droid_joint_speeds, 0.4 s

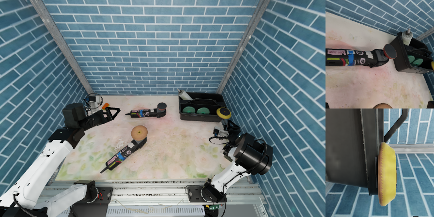R joints -42 108 29 74 -37 -93, 376 -508 121, 99 -8 -8, 8 -1 100, 52. L joints -2 64 55 -17 31 -30, 348 203 280, 75 -55 -38, -21 -74 64, 92. Camera -55 -56 798, 64 -2 -77, -1 -100 1

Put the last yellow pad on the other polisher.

[0.00, 0.14, 0.04, 0.16, 0.00, 0.04, 0.44, 0.00, 0.00, 0.00, 0.00, 0.00, 0.00, 0.00]
